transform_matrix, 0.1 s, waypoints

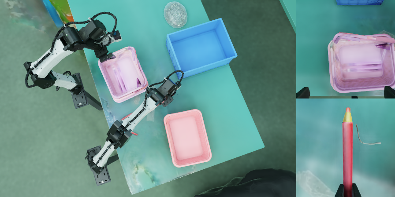R 486 14 75, 32 8 -94, 32 -95 3, 10. L 277 283 320, 50 2 -87, 2 -100 -2, 94. Camera 312 -196 1362, 6 18 -98, 95 -32 0
right matrix: 0.891 0.324 0.319 0.486 0.314 -0.946 0.084 0.014 0.329 0.025 -0.944 0.075; gripper: 0.010
left matrix: 0.868 0.019 0.496 0.277 0.007 -1.000 0.025 0.283 0.496 -0.018 -0.868 0.320; gripper: 0.094

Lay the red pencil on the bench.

right matrix: 0.882 0.362 0.301 0.495 0.346 -0.932 0.107 0.019 0.319 0.009 -0.948 0.042; gripper: 0.000
left matrix: 0.868 0.019 0.496 0.277 0.007 -1.000 0.024 0.283 0.496 -0.017 -0.868 0.320
